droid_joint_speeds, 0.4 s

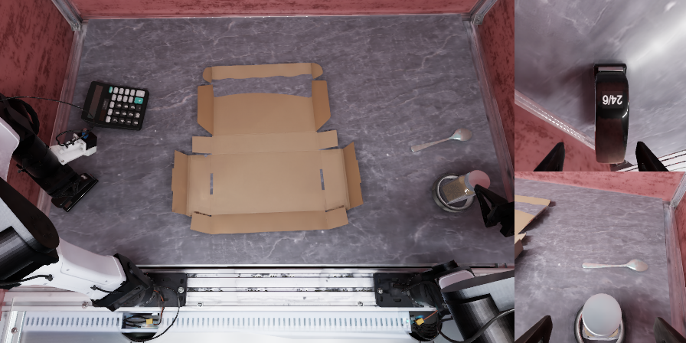R joints -71 65 38 -55 -62 -82, 194 -425 156, 85 22 -48, 26 -97 1, 82. L joints 34 100 67 -59 -10 74, 231 493 64, -13 12 -98, -64 -77 -1, 60. Camera 19 38 786, 31 1 -95, 0 -100 -2

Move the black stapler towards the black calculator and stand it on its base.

[0.00, 0.00, 0.00, 0.00, 0.00, 0.00, 0.12, 0.00, -0.04, 0.14, -0.17, 0.00, 0.00, 0.36]
